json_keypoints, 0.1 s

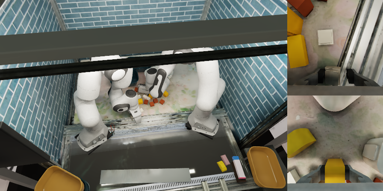R 274 -55 22, 0 0 -100, -30 -95 0, 31. L 103 104 19, 0 -2 -100, -95 -32 0, 43. Camera -571 113 1191, 59 -8 -81, -13 -99 0
{"right": {"points": [274.6, -54.6, 141.6, 281.9, -30.1, 21.6, 266.7, -78.9, 21.6]}, "left": {"points": [102.2, 105.5, 139.3, 72.6, 93.4, 19.4, 132.6, 114.0, 19.3]}}

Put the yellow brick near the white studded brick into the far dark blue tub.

{"right": {"points": [274.6, -54.7, 141.6, 281.2, -32.4, 21.6, 267.4, -76.8, 21.6]}, "left": {"points": [104.4, 108.1, 133.3, 75.8, 98.3, 13.4, 132.2, 118.2, 13.2]}}
